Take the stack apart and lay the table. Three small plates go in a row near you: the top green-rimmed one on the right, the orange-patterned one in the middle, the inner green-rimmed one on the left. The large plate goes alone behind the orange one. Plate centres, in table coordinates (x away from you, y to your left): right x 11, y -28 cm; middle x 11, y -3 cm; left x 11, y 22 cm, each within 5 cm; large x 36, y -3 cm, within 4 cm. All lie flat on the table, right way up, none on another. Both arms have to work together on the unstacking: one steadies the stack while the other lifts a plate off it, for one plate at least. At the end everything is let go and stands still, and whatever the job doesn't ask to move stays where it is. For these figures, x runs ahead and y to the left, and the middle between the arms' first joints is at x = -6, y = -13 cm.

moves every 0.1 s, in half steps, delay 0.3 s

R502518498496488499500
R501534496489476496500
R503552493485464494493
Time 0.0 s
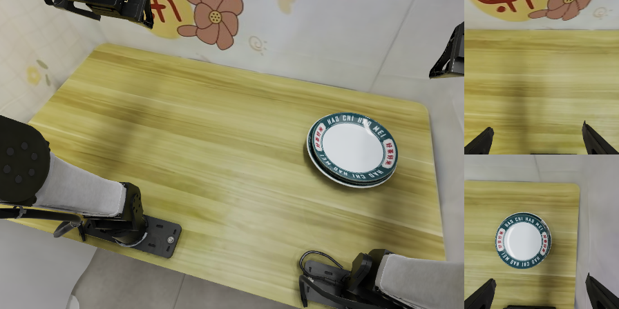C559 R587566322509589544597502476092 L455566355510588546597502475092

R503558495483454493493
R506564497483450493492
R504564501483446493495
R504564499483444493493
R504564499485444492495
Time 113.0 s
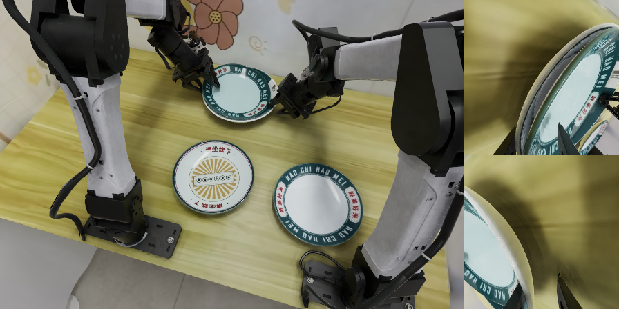C559 R529633366451583529572556459030 L488629377554584494584446495040

R482518499493500495500 L512484502
R480514503495500495500 L511484502
R479506507 L509486503
R481506505497500494500 L507486503
R484506503495500495500 L504488501
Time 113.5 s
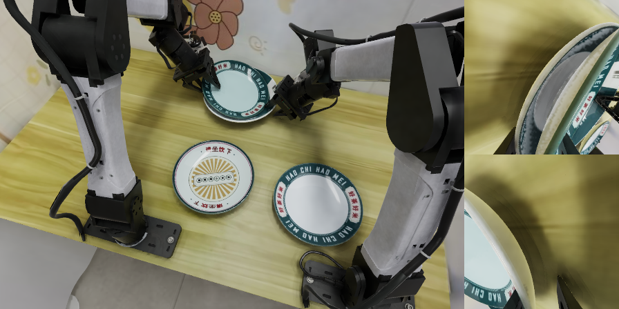C559 R528635366451583527571556458030 L488629377553585493585447495040

R488506500495502495500 L504488501
R490506502 L504490501
R490506502 L504490501
R490506500 L502492500
R492506499 L502494500
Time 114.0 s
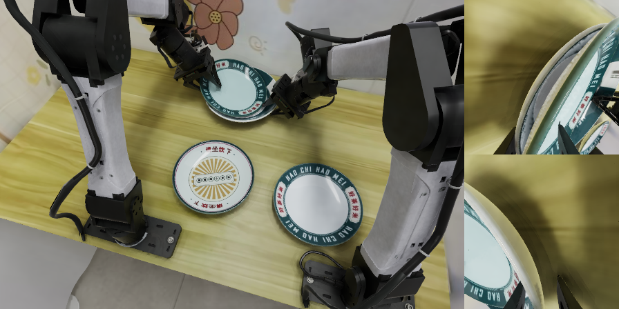C559 R526635366451583527571556458030 L489628377553585494584447494040

R496506499 L502494500
R500504498 L500494500
R500504498 L500496500
R500504498 L500496500
R500504498 L500496500
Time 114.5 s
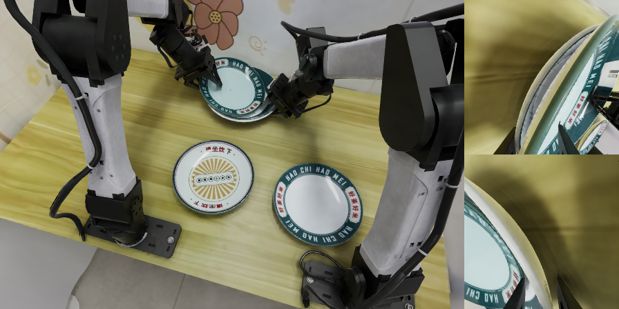C559 R525635367452584527572555457030 L489628377554584494584446494040

R500504498 L500496500
R500504498 L500496500
R500504498
hold
R500504498
R500504498
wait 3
L498500500500500500515
L498500500500500500515
L496502501500500502507
L494504501
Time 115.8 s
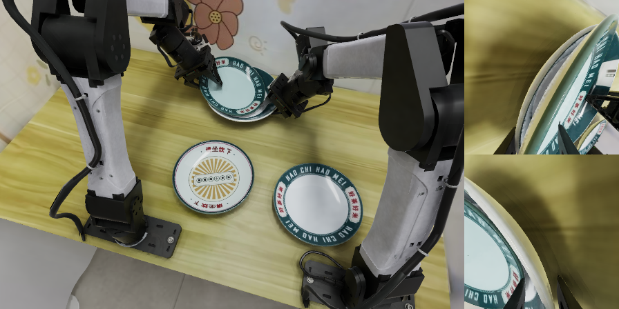C559 R525635367453584527572554457030 L490627377555583494583445494047

L494504501
L494504501
L486494504504500497500
L479486509509502492500
L474478512514504488492
L470474513518504483492
L469476511517504481492
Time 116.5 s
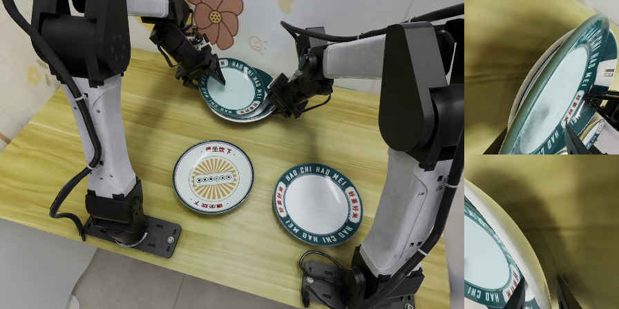C559 R525635367453584527572554457030 L490626377556583494583444493055

L475480506515506481500
L480500501508506489500
L483518497501504496500
L485524494
L485526494
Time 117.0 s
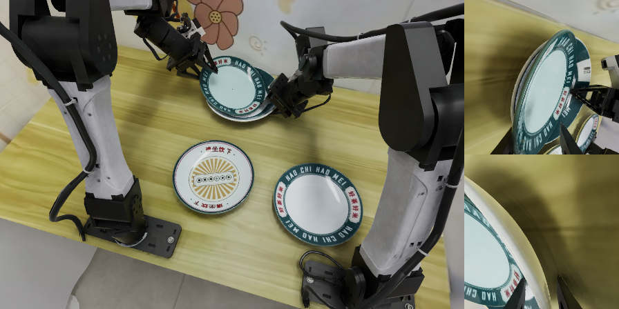C559 R525635367453584527572554457030 L486618380564577503576437484044

L485526494
L485526494
L487526494
R502504498 L491522497
R502504498 L496518499
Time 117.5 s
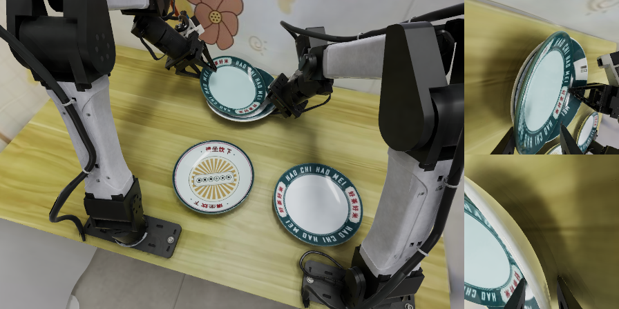C559 R525635367453584527572554457030 L486618380565576502575436483044

L496516501
L496516499
L496514501
L496514501
L498512500
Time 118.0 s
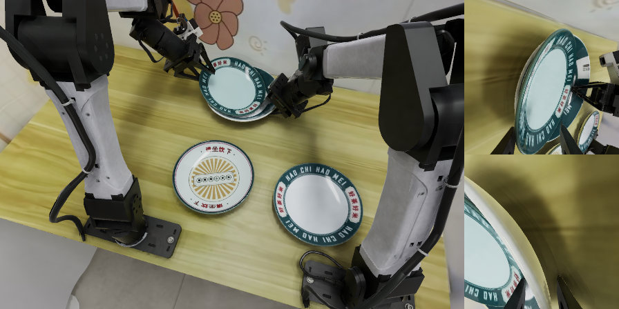C559 R525635367453584527572554457030 L485619380565576502575436483044

L498510500
L498504500
hold
hold
L494506503500500502494
L493510505500500500494
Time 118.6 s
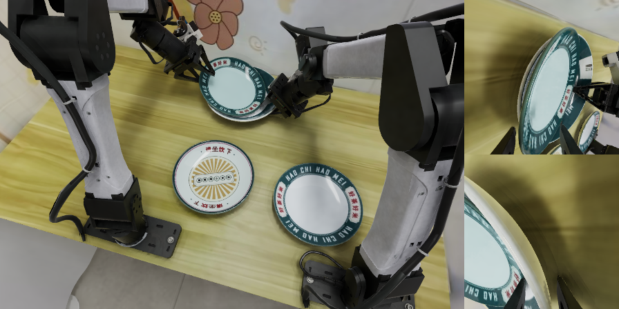C559 R525635367453584527572554457030 L485620379565576501575436484044

L493510505
L491510506502500500489
L493506507502500500489
L495504505502500500489
L498504502500500500494
hold
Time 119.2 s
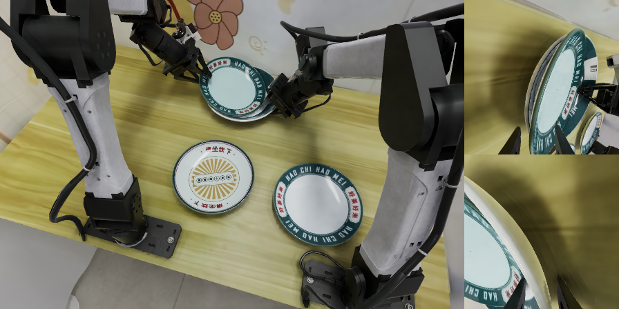C559 R525635367453584527572554457030 L483622380565576502575436484028

hold
R502504498
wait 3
L500498500502500500477
L500498500502500500477
L500498498500500500494
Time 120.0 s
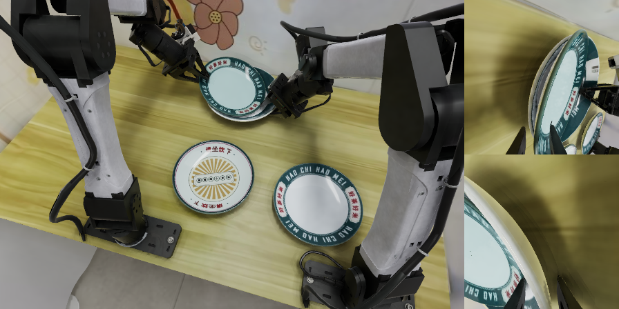C559 R525635367453584527572554457030 L483623380565576502575436484023

L500500498498500500494
L500500498498498500494
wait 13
L492492501
L486486502498498498494
L480478503
L473470508499498496494
L475458518502502489494
L480450527506504485494
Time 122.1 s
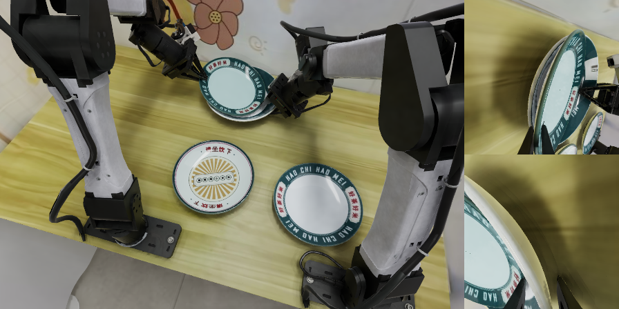C559 R525635367453584527572554457030 L482623379565576500575435487007

L483442533508504474494
L487434532507502467494
L491430534508502460494
L497424535509502456494
L506426536513502457494
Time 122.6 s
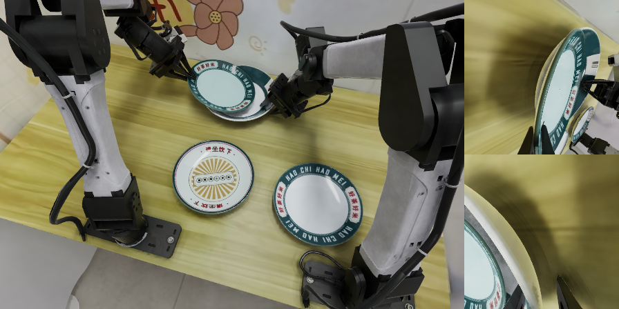C559 R525635367453584527572554457030 L474620378566575494575434499006

R502504498 L512430535518502459494
L516440534521502466494
L519446531522504470494
R502504498 L521452529522504474494
L523454527521502476494
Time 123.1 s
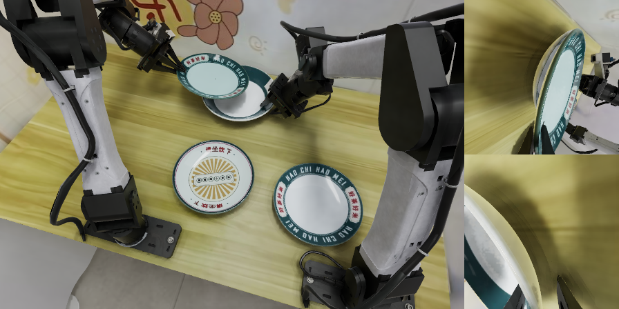C559 R525635367453584527572554457030 L470614380574567491567426507006

R502504498 L520456525521502476494
L520456525521502476494
R502504498 L520460523519502479494
L517468516513500482494
L514478510506500485494
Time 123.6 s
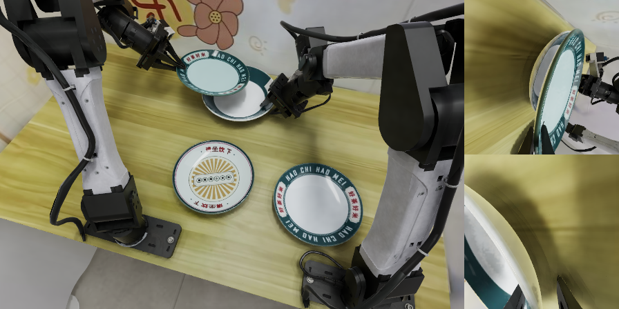C559 R525635367453584527572554457030 L470612381576565493565424503006

L509484505502498489494
L507490505501498492494
L502498502
hold
hold
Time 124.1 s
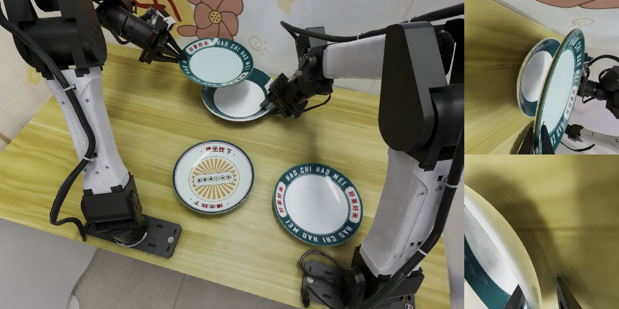C559 R525635367453584527572554457030 L472608383581559496559419498006

hold
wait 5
L480504477500492502494
L462506455500484500494
R500502498500500500512 L447502434498478500494
R498500500500500500512 L442478430504476501494
